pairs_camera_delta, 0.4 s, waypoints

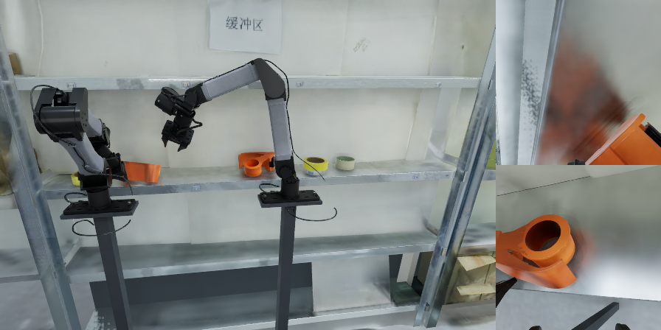R -280 -71 1029, -43 54 72, 89 35 28, 46. L -480 53 1066, 16 62 77, -37 -68 63, 0. Camera 435, 0 -94 -33

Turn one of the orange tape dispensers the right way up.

R: position x=+0 y=+0 z=+0 | L: position x=-3 y=-37 z=+50 rotation rx=+5.3 ry=+3.8 rz=+4.1
